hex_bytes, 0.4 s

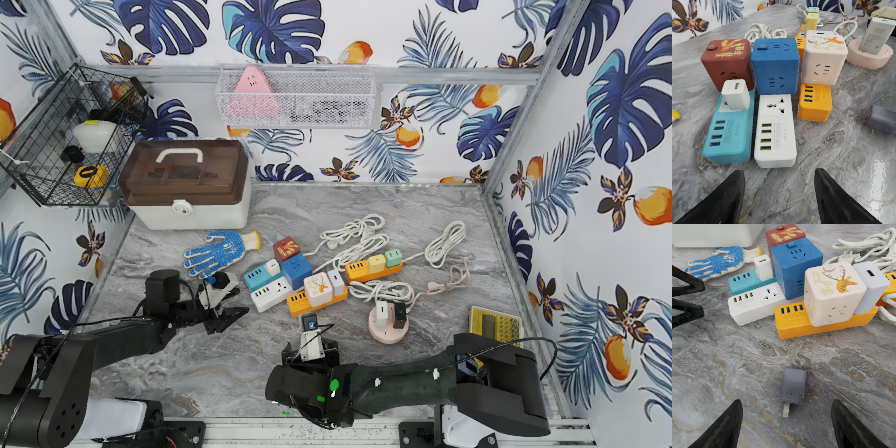R -57 786 290, -25 57 78, 97 10 24, 69. L -224 805 402, 76 46 46, 53 -1 -85, 55. Camera 878, 1 78 63, 100 -1 0

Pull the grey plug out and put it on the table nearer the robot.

done
